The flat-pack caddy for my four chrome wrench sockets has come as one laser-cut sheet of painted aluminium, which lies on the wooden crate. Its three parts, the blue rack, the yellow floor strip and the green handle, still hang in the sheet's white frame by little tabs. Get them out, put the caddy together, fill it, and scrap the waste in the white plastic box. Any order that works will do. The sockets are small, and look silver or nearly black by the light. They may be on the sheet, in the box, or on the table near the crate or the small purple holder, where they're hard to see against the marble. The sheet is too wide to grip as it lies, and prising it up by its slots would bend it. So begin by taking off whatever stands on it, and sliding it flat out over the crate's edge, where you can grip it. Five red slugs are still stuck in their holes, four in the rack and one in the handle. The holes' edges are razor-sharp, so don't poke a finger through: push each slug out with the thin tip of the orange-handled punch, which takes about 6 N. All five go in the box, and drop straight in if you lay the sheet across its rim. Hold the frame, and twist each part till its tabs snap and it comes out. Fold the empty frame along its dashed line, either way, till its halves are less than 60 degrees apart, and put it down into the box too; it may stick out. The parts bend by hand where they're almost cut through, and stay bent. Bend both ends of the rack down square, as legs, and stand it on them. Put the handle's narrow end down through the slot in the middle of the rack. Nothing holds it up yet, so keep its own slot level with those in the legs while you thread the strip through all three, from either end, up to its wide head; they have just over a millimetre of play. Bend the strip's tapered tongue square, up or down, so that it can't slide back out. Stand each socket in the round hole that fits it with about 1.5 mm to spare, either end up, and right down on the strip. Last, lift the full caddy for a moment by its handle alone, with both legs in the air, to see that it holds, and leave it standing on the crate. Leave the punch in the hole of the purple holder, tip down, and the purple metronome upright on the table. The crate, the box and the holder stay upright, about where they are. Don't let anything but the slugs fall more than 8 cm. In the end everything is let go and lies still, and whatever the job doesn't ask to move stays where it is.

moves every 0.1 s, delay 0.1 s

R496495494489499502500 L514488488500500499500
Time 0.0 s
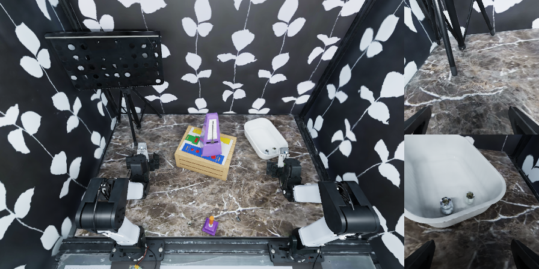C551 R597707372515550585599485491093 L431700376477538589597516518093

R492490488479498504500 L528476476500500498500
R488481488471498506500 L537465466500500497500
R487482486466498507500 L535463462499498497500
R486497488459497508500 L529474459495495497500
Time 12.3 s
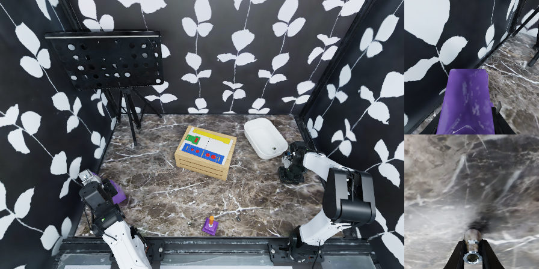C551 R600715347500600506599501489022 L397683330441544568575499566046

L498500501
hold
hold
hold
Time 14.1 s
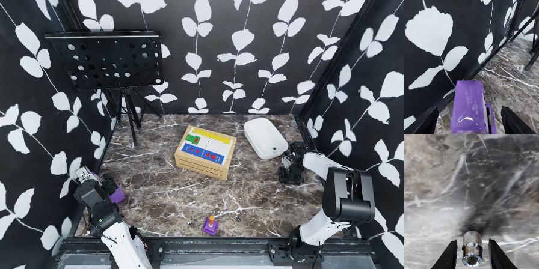C551 R600715347500600505599501489040 L397672329440541569576501565075

R500442516503493499500 L522460513503514510500
R499453533504483498500 L529483521504520516500
R497470542503474498500 L531484526507523522500
R496487549501468497500 L530483529510524526500
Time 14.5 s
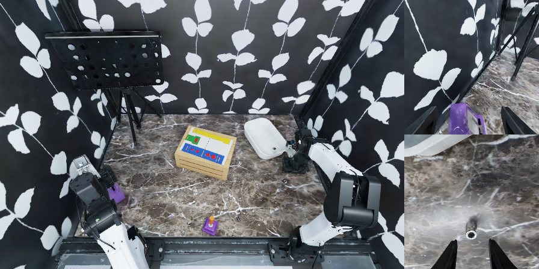C551 R601699355500599513600500497040 L403659332445531578583506556075

R494497553500464497500 L530477531512525528500
R494495557502462497500 L531470532515526530500
R493491559504461497500 L532465532517527531500
R493494558502464498500 L534465532518528531500
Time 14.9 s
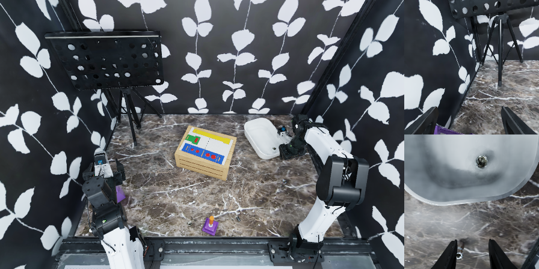C551 R601696373500599515596496529040 L411658341461515591591522535075

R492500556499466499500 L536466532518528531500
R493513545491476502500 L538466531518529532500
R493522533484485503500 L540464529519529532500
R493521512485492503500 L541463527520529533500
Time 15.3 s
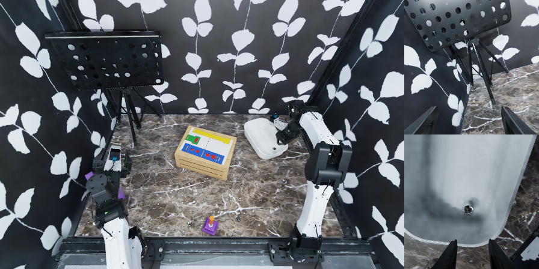C551 R602695395498598517584492554040 L419655353485498599590541514075

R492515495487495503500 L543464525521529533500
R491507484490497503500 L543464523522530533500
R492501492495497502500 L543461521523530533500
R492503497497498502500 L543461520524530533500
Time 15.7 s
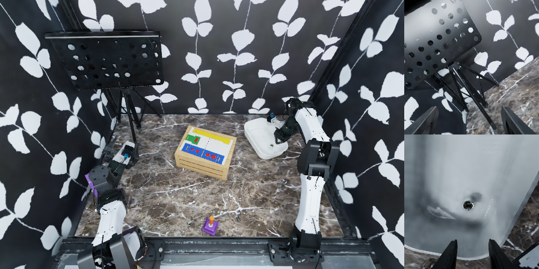C551 R602698396497600507582498558040 L427654362512490599581559497075

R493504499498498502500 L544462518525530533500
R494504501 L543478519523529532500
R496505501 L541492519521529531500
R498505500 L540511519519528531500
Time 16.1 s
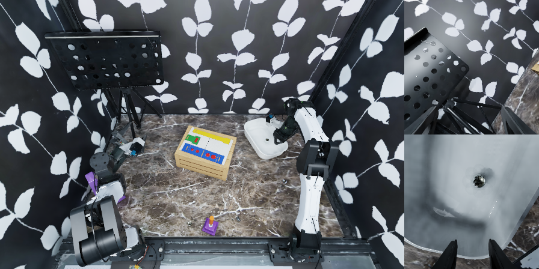C551 R600698396495600505581501559040 L439648373547481586556581487075

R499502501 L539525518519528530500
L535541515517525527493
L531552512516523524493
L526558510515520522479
